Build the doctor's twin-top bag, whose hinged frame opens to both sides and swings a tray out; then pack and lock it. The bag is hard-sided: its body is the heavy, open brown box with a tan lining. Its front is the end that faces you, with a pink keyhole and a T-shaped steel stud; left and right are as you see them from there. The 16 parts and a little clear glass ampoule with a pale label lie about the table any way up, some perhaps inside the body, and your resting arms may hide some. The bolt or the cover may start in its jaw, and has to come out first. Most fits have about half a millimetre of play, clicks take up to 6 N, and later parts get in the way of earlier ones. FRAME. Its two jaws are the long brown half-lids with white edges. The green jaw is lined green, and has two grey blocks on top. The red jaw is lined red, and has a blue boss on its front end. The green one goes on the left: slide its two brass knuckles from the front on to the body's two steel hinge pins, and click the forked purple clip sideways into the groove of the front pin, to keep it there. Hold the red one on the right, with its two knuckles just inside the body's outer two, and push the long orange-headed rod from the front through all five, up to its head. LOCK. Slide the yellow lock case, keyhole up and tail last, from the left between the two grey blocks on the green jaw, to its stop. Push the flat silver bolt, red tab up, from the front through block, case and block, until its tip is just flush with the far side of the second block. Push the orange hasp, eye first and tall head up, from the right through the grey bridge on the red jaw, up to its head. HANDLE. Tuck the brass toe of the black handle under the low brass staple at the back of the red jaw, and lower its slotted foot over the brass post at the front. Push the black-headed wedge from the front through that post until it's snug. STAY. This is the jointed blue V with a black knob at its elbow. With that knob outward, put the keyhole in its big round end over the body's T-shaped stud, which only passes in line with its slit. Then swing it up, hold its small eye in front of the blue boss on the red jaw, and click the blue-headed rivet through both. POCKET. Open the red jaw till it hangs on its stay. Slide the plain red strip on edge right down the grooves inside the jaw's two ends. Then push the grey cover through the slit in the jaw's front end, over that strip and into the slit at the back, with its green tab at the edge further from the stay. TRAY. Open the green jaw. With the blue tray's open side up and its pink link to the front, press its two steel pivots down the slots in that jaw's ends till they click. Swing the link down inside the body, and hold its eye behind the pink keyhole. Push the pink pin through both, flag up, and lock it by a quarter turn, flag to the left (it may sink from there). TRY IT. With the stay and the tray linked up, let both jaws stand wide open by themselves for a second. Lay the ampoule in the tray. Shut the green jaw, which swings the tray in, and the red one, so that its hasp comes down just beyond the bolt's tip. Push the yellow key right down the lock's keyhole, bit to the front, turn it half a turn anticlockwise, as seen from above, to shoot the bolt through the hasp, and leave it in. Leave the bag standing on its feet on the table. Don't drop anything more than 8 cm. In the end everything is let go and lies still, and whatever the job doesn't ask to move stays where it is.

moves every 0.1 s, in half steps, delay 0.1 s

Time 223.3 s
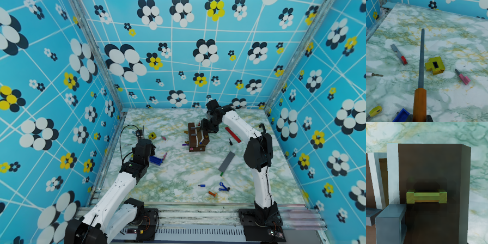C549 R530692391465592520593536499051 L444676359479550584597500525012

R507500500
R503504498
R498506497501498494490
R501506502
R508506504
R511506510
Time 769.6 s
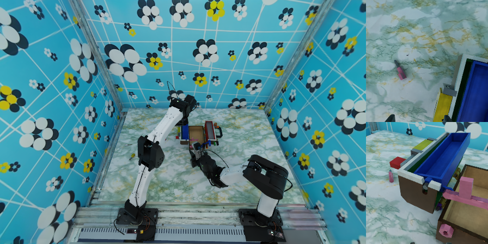C549 R509695363455527585589500546025 L482676396475589539595514529042

R513456523477548487500 L417588516468440444484
R527474516478552481500 L429616513463444450484
R542492509480554477500 L450628511465454461491
R549504501485556474500 L468620509472462468500
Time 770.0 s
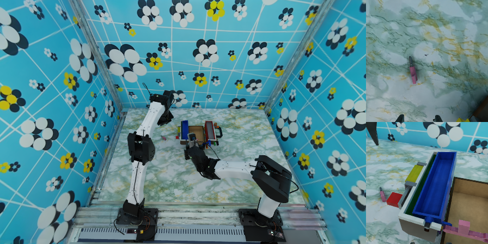C549 R506684367473535590596502529025 L465686399490598519582497557027

R549524501489548476500 L486588507480474477500
R549542501494542476500 L495566511487480484500
R547544513497530481495 L498552516491486489500
R535530525498522487495 L499542513491490494500
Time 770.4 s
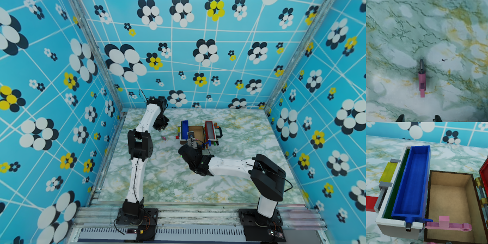C549 R509686368494541591599494509024 L461700398498600505573498568026

R524510522501514494500 L497530509493494497500
R518496520503510498500 L495524503493494500500
R516492513503508498500 L494518502494496502500
R511494510503508498500 L493516504
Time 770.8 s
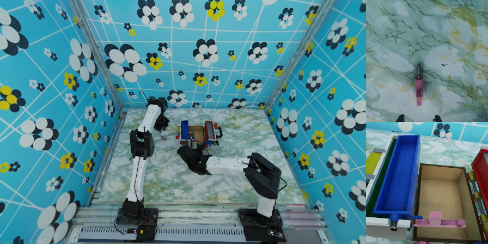C549 R511689369499542591599490505021 L462703399500600501572499569026

R511494510503506498500 L492514503
R511494510503506498500 L492512503
R513496508503506498500 L493512504
R511494510502506499500 L494512506
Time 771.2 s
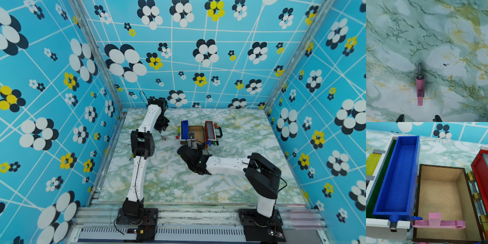C549 R511689369500542591599490505021 L462703398500600499572501569026

R511496510502506499500 L494514506
R511494510503506498500 L493514507
R511494510503506498500 L493514507
R511494510503506498500 L493514507
R510496508503506498500 L493514507
R511494510502506499500 L493514507
R510496508502506499500 L493514507
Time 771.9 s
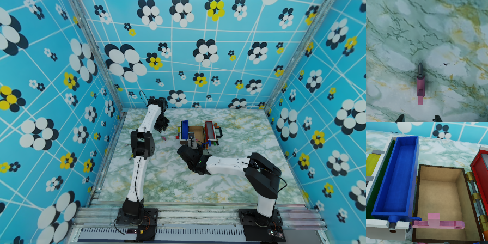C549 R512689369500542591599490504021 L462703398500600499572501569026

R509496506 L493514507
R509498506 L493514507
R508498504 L493514507
R508498504 L493514507
R508498504 L493514507
R508498504 L493514507
R508498504 L493514507
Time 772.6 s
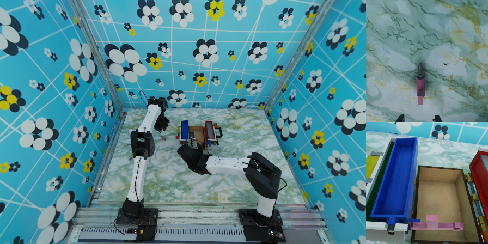C549 R512689370501541591599490504021 L462703398500600499572501569026

R508500504 L494514506
R507502503 L496512508
R504502502 L497510507
L497510507
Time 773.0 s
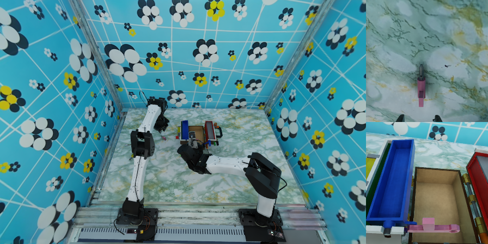C549 R513688370502541591599490502021 L461704398500600499572501570026

L497508507
L497508507
R499490498 L497508507
R496478498 L497508507
R497456502 L497508507
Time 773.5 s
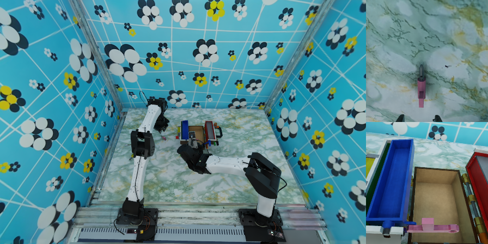C549 R513688370503541591599490502021 L461704398499600499572501570026

R499440506498500501500 L497508507
R486438526490496507500 L497508507
R475438543482496512500 L497508507
R466450551477492515500 L497508507
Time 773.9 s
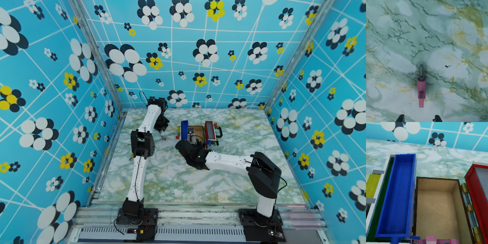C549 R511680374503542591600491501021 L461704398500600499572501570026

R460482552465490516500 L496508505
R457518552454486514500 L496508505
R468534531459486507500 L498508504
R474538526457486511500 L497508502
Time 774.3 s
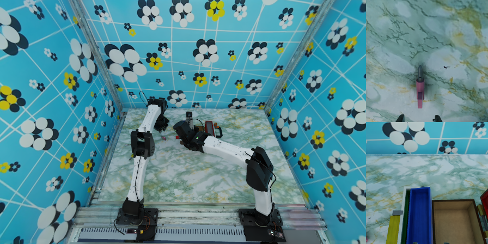C549 R505670386497550586600503501021 L461704399500600499572501570026

R478538524452486515500 L498506504
R474534534450488523500 L497506502
R486540533448490527500 L497506502
R499564517446492523478 L497504502
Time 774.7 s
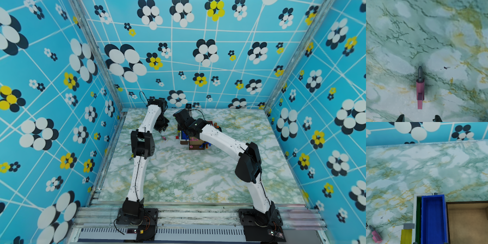C549 R502671395490564576599514502021 L461704399500600499571501570026

R496572505448492522478 L497504502
R491566489459490517493 L497504502
R487560480470490513500 L497506502
R485548477479490509500 L497504502
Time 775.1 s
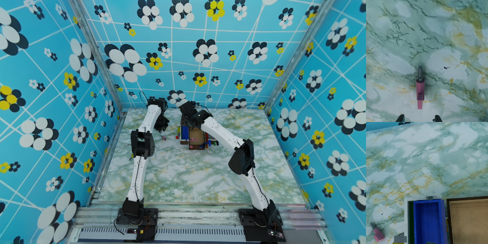C549 R504679401483576563597523497000 L461704399500600499571501570026

R485544481487492506500 L497504502
R484534487493492507500 L497506502
R485522491496494508500 L497504502
R483508492499494510500 L497504502
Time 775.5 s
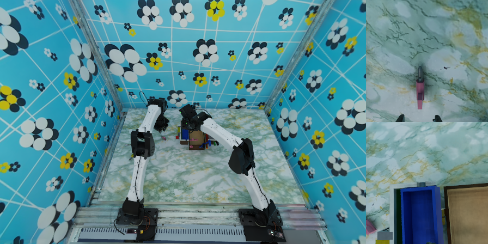C549 R505687399483581557597523497000 L461704399500600499571501570026

R482500495502494511500 L497506502
R484504494501494509500 L497504502
R486496493501494509500 L497504502
R489488490502496506500 L497504502
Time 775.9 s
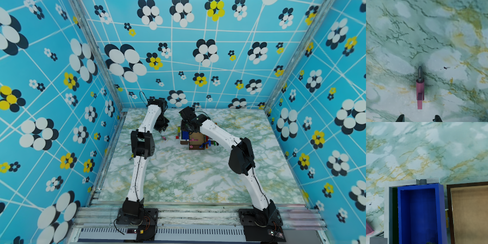C549 R503691399481580556597524497000 L461704399500600499571501570026

R491486489501496504500 L497504502
R492486488501496504500 L497504502
R495484489501496504500 L497504502
R496486491501496504500 L497504502
R496484491501496504500 L498504501
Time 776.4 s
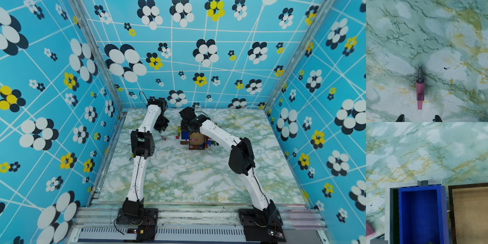C549 R503691399481580557597525497000 L461704399500600499571501570026

R495484489501496504500 L498504501
R494484487499496503500 L500504500
R494484487499496503500
R495484489499496503500
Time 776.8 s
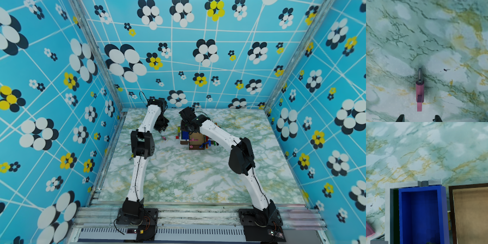C549 R503691399481580557597525497000 L461705399500600499571501570026

R498484489499496503500
R498484489
R495484489499496503500
R495484489499496503500
R495484489499496503500
R497484488499496503500
R495484489499496503500
R497484488499496503500
R497484488499496503500
R497484488499496503500
R495484489499496503500
R497484488499496503500
R498484489
R498484489
R498484489
R494488487499496503500
R490492485498494504500
R491496487498494504500
R491500487499494506500
R491504487499496503500
R494504487
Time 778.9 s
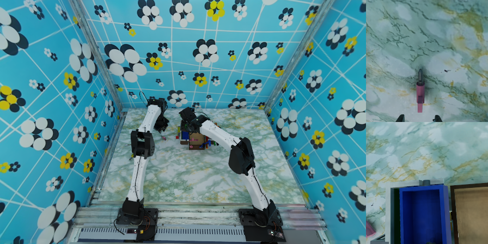C549 R502692399480580557597526498000 L461705399499600499571501570026

R493502486
R495506484
R496506486
R496506486
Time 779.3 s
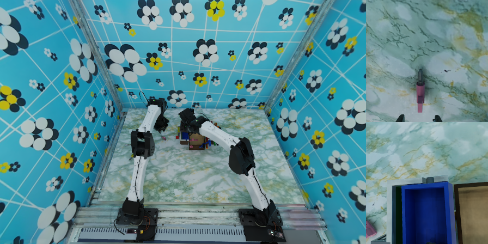C549 R501693399479579557596527498000 L461705399499600499571501570026

R499510484
R499514484
R501518483
R499516484
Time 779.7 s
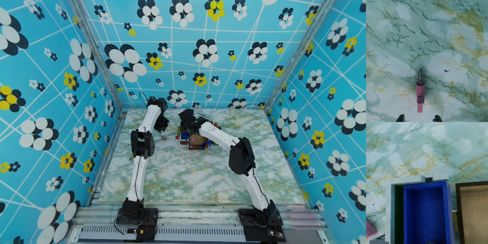C549 R501695399479580557596527498000 L461705399499600499571501570026

R494506487
R492504488
R492502488
R493502486
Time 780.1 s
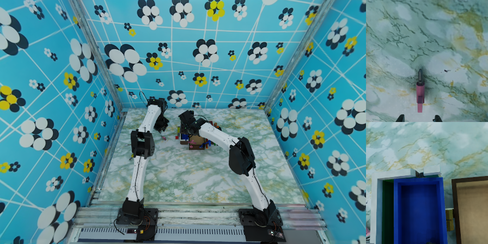C549 R502697398480580557597526498000 L461705399499600499571501570026

R493502486
R493502486
R493502486
R493502486
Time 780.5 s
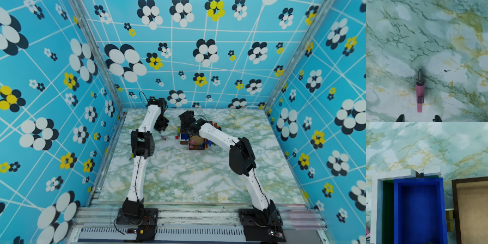C549 R502697398480580557596526498000 L461705399499600499571501570026

R493502486
R493502486
R493502486
R494502487
R494502487
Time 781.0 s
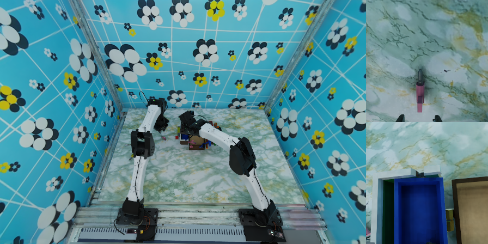C549 R502697398480579558596526498000 L461705399499600499571501570026

R493502490
R493502490
R495502492
R495502492
R495502492
R495502492
R495502492
R496502491
R497500492
R497500492
R497502492
R497502492
R497502492
R497502492
R496490491
R498478489
R498454489
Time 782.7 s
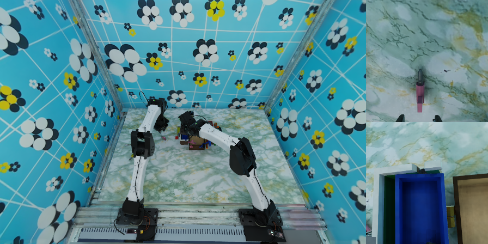C549 R501697397480580557597526498000 L461705399499600499571501570026

R498428494
R497394492513498498500
R499372491526500492500
R509388477537502480500
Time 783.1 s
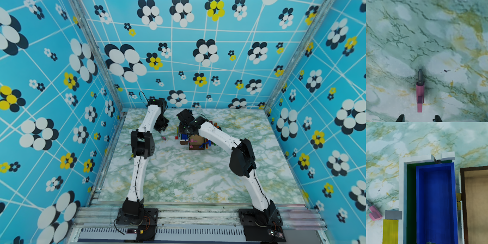C549 R499689393479581555597525501000 L461705399499600499571501570026

R514394474548502475500
R528418470553504472500
R536438474559508473500
R542460477561510477500
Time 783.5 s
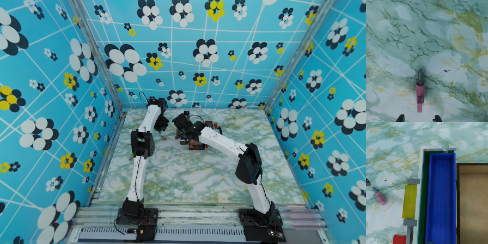C549 R499680382486574565599511509000 L461705399499600499571501570026

R544470476563512480500
R533462495556512490500
R530462502553514497521
R530466506549516501521
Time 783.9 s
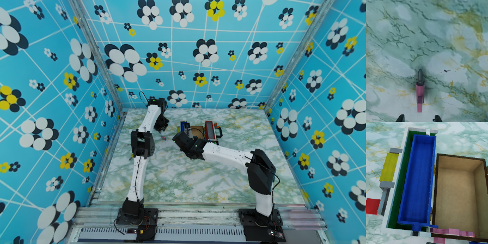C549 R506684371495561579599493511005 L461705399499600499571501570026

R538478496545516499515
R526472500537514502500
R518470510532512505500
R514470517529512507500
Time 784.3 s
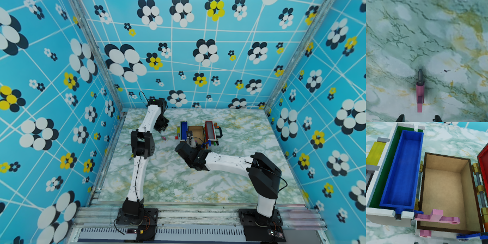C549 R510689367499552585599487509020 L461705399499600499571501570026

R515476516524512508500
R512480514522510507500
R509476513519510507500
R507474522517510508500
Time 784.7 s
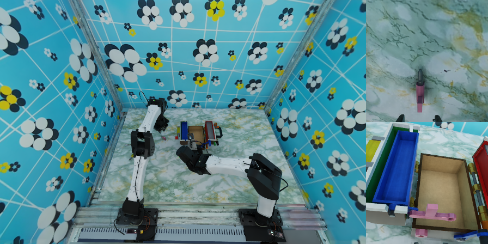C549 R512691366500547588599487507020 L461705399499600499571501570026

R507474529516510506500
R509478532514510507500
R513486534512510504500
R514490532511510502500
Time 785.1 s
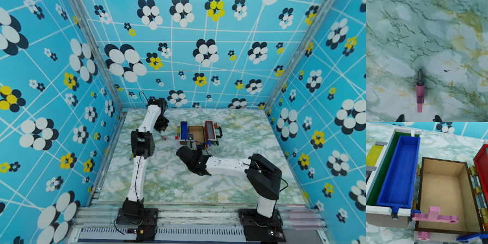C549 R511690367499545589599489507020 L461705399499600499571501570026

R514490529511510502500
R512492526510510501500
R513494523508510502500
R513492523508510502500
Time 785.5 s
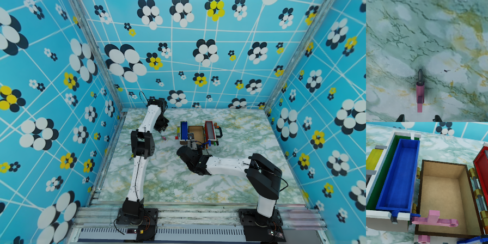C549 R511689367499544590599489507020 L461705399499600499571501570026

R513492523508510502500
R513492523508510502500
R513492523508510502500
R513492523508510502500
R511494521507508500500
R507498514506506498500
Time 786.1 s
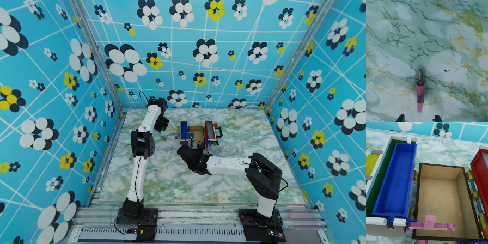C549 R512689369500542591599490504020 L461705399499600499571501570026

R501500509
R498500504
hold
hold
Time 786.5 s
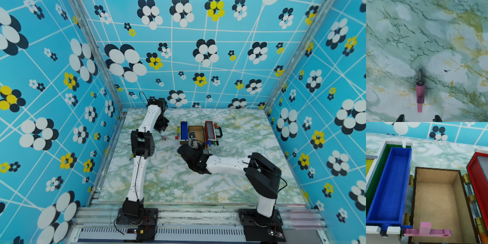C549 R513688370502541591599490502020 L461705399499600499571501570026

hold
hold
hold
hold
R497496502
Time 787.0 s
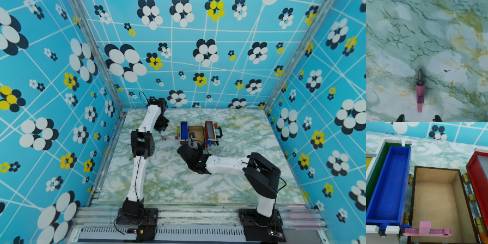C549 R513689370503541591599489502020 L461705399499600499571501570026

R497494502
R497496502
R498496501
R498496501
R498496501
R498496501
R496500508501500504500
R495506515
R495510522500500507500
R496512524500500507500
R494510523498498508500
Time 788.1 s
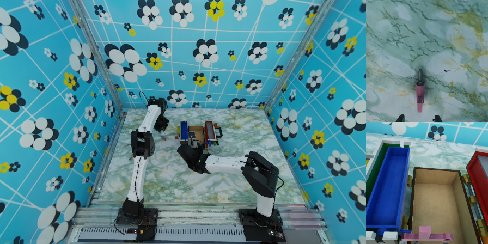C549 R513690372504540592599490501020 L461705399499600499571501570026

R489508519498496508500
R485506514498494508500
R487506513499494506500
R488506515499494506500
